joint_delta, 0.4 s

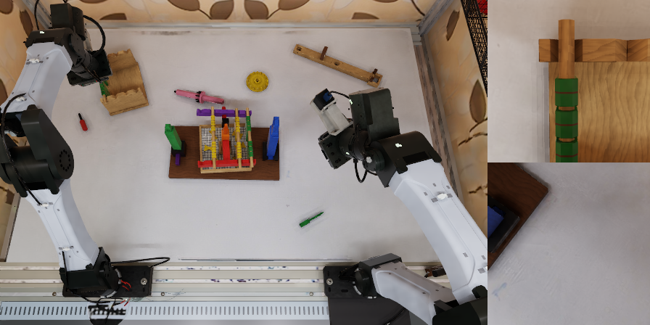R joints 15 73 58 -44 -7 -18, 302 -201 171, 46 26 -85, 57 -82 6, 21. L joints 6 130 113 -53 -4 -11, 518 371 88, 33 10 -94, 31 -95 0, 23. Camera 7 -18 856, 33 0 -94, 0 -100 0

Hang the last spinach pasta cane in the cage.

R500500500500500500501 L503507485523502503501
